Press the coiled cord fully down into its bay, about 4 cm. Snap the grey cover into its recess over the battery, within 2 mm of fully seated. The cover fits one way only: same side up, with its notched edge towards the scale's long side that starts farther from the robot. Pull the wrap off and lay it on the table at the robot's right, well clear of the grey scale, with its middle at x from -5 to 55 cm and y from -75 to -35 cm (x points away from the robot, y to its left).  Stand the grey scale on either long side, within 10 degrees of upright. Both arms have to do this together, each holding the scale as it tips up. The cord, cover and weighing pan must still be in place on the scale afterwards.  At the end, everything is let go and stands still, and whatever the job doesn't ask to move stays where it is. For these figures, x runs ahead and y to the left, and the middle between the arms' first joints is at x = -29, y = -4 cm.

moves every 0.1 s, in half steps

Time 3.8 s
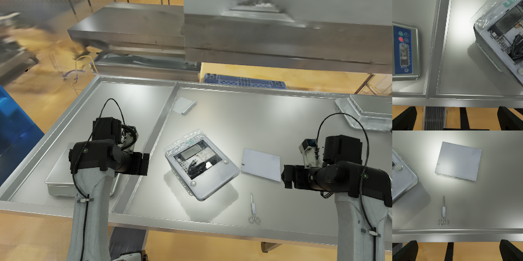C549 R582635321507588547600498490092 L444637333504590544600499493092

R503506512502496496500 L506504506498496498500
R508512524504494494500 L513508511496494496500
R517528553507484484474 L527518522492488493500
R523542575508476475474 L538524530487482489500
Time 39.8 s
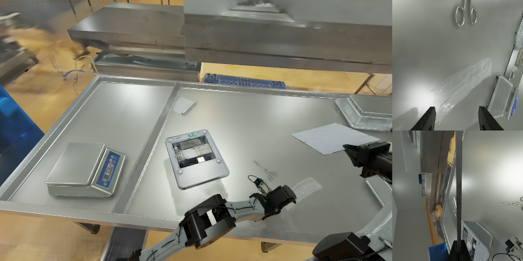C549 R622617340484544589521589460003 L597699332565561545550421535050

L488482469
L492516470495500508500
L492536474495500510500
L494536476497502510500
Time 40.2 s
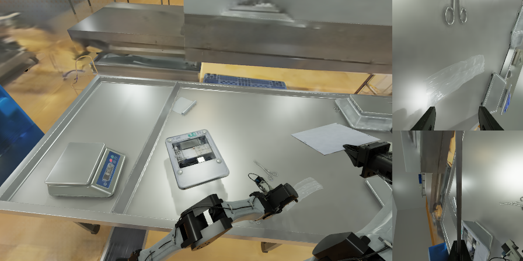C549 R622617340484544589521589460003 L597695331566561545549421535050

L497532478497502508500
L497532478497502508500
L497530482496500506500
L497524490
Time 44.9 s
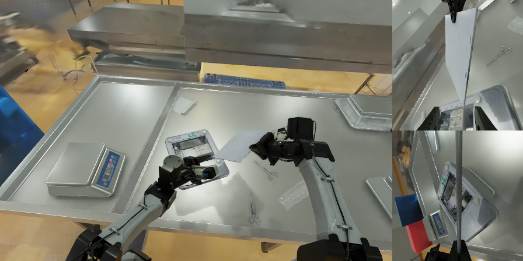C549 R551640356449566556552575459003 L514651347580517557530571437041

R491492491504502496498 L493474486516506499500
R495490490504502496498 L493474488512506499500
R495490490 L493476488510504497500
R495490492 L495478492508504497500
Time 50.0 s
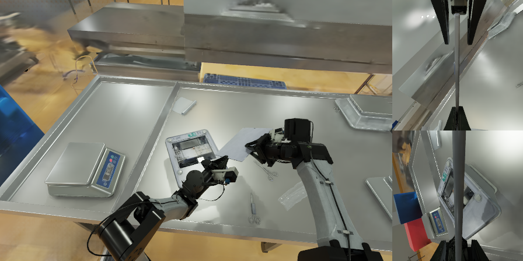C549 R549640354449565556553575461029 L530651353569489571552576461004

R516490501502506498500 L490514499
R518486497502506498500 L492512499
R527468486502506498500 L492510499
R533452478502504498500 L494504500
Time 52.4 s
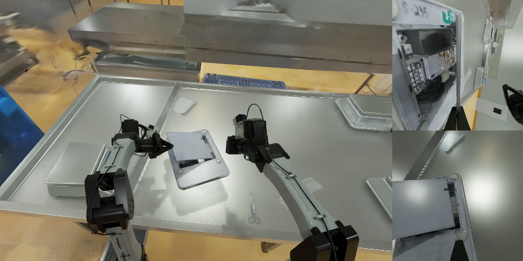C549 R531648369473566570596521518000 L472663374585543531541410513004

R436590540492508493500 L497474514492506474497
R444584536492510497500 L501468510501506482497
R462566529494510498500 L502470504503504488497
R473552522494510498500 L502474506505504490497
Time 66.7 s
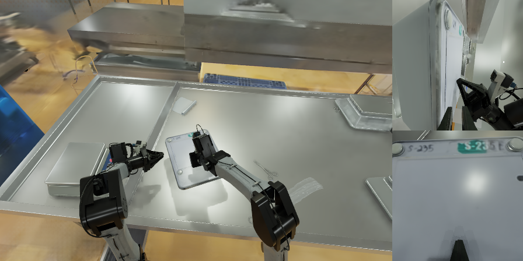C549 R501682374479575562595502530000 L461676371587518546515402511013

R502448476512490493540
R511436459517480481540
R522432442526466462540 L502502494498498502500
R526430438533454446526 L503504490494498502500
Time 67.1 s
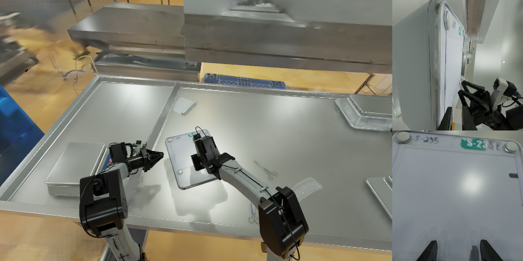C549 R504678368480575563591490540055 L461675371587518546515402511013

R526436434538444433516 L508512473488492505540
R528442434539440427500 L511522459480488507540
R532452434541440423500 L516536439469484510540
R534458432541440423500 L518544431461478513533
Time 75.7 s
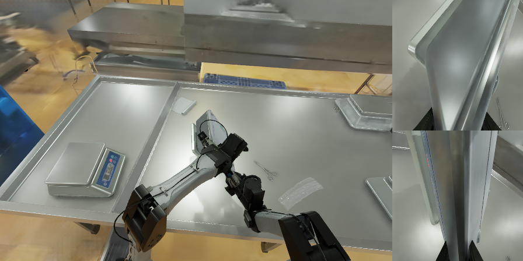C549 R537684355469527591581457540020 L519659361495573568583465544046

R536526492491520553490 L596490504502530538490
R531528490491520549490 L590498502500528534490
R527528488493518545490 L584502501500526530490
R523528488493516541490 L576506497500522524490
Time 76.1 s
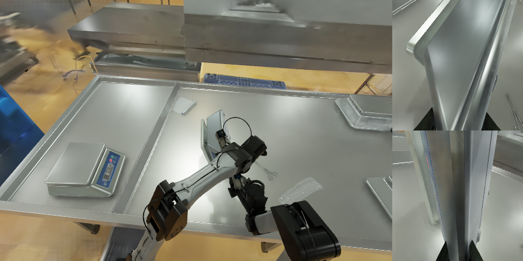C549 R540687355470521593591477534020 L528659361486570570592483536045

R521526489494514534490 L570508497499520522490
R519522491494512528490 L560510498499516516490
R515520491496510524490 L552510497499514512490
R512512493497508516490 L538506500498510504490
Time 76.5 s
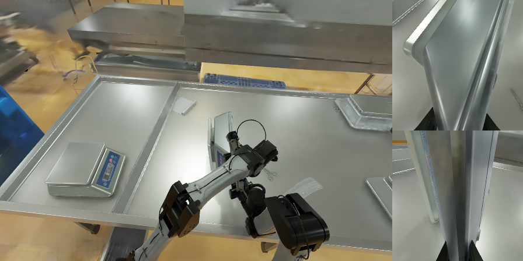C549 R542690354472518594595490530020 L535661360482568571595495530044

R510508493497506508490 L528504500498508498490
R508504495496506504490 L522500503498504496490
R508502495 L520500503496504496490
R508502495 L520500503498504494490
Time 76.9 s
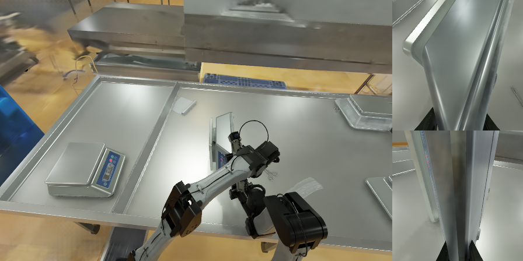C549 R542690354472518594595492530020 L536661360481568571596496528044

R508500495 L518500503498504494490
R508500495 L516500503498502494490
R508500495 L514500503498502494490
R506498496 L510498503500500494490
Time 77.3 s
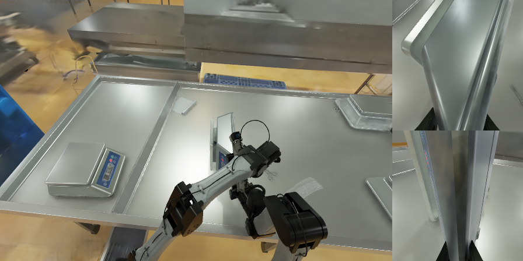C549 R542691354473519594595494529020 L537661360482568571596497528044

R506498496 L508498503500500494490
R504498496 L508498501500500494490
R504498496 L508498501500502494490
R502498496 L506498502
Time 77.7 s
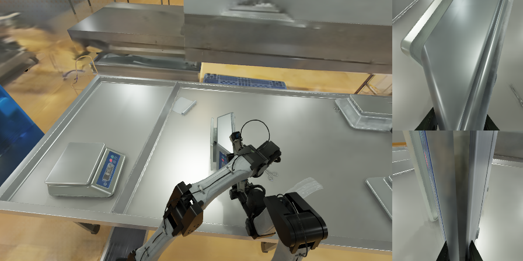C549 R543691354474519595596493528020 L537661360483569570596496527043

R502498496 L506498502
L504500500
R498498496
R498498496
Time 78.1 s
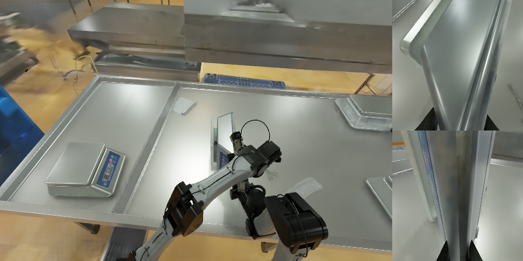C549 R543691354475519595596493527020 L538661360483569570596495527043

R498498496
R496498496
R498500498500498500540 L500502498500500500540
R500500500500500500540 L498504498500500500540
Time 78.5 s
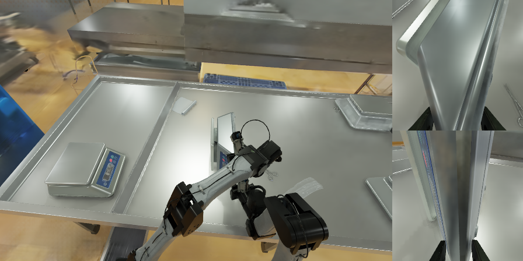C549 R544691353476519595596493526044 L540661361486569571596491527067

R496500502500498502535 L494504496498500504532
R492500505500496502508 L481508491497500510500
R492500499498496500500 L481504487497504512500
R492500493498498500500 L479502483497508512500
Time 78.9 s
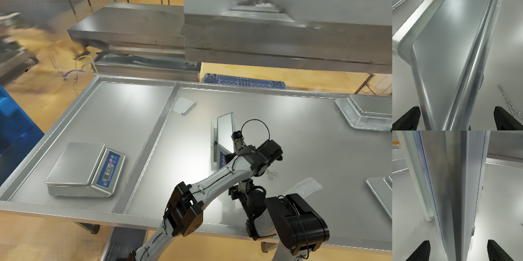C549 R545690353478519596597493524065 L541661361489569572596488527084

R495498480492502499500 L474496470497516514500
R496502472486506499500 L467484456497526516500
R494496466486508499500 L464468446497534516500
R494492466488512499500 L468464440497538518500
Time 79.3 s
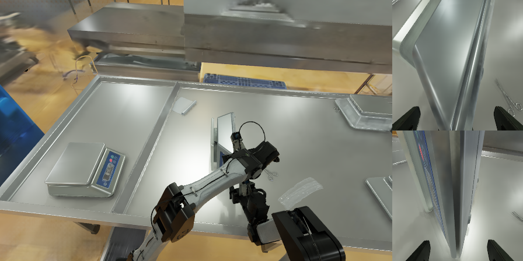C549 R546690347484527595598491519065 L540658358497568574597485517084

R498496464486514501500 L472474436497542518500
R502494464486514501500 L474488436495544520500
R510490465484512501500 L464502434494546524500
R514484467484508503500 L458506433495546522500
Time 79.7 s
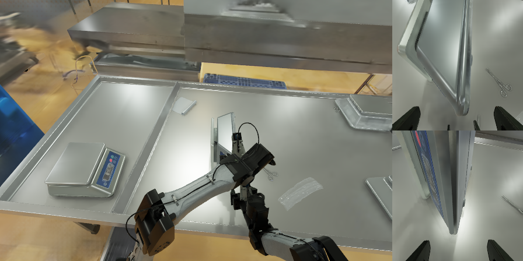C549 R549690340494538592599489511065 L538652351512567574599485498084

R516476469486504505500 L447514431495548522500
R518474471486500505500 L441518432497550522500
R518472475486496505500 L440524434497550522500
R515464481486494507500 L440528436495548522500
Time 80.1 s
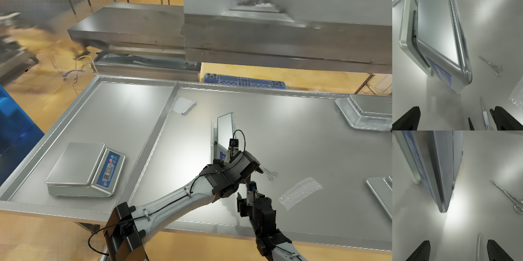C549 R555690331499549587599488508065 L533650342529566570596486474084

R502458496493490508500 L447532449495540520500
R493452508501488510500 L456534463495530520500
R485462513503488508500 L466536472495520518500
R481472513502488506500 L473538480495512518500
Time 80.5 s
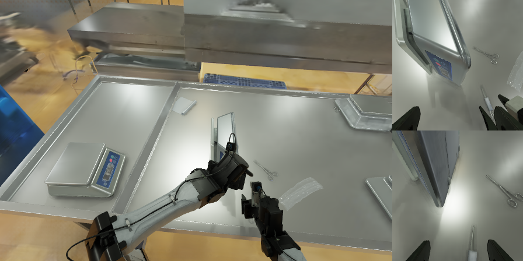C549 R557687329499552585599490507065 L530650338537566565591487462084

R479474515502488506500 L473534486497508516500
R481474517502490504500 L471532488497504516500
R481474517502490504500 L469532488497502516500
R481474517502490504500 L469530488497502514500
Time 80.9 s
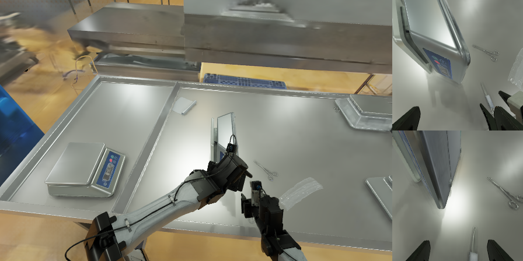C549 R557685330497551586599491509065 L529652337537567564591489459084

R485482513502492504500 L473524492497500512500
R490496505498494502500 L482514495499500508500
R494502502 L490508499
L494504500
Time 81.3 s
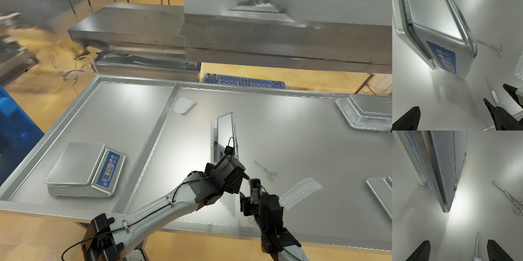C549 R555684331493551586599492512065 L527654336535569563591492459084

L496502500
hold
hold
hold
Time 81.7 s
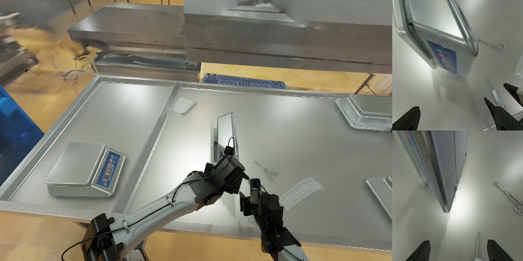C549 R555684331493551586599492512065 L527654336534569563591493459084

hold
hold
hold
hold
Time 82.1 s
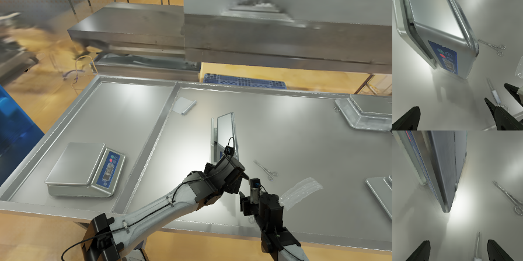C549 R555684331493551586599492512065 L527654336534569564591493459084

hold
hold
hold
hold
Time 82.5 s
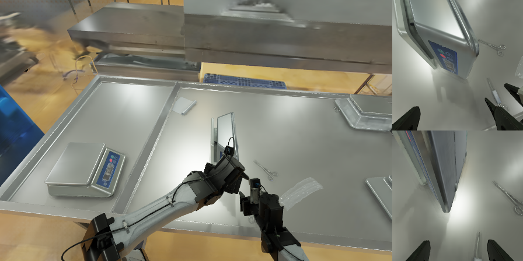C549 R555684331493551586599492512065 L526654336534569564591493459084

done
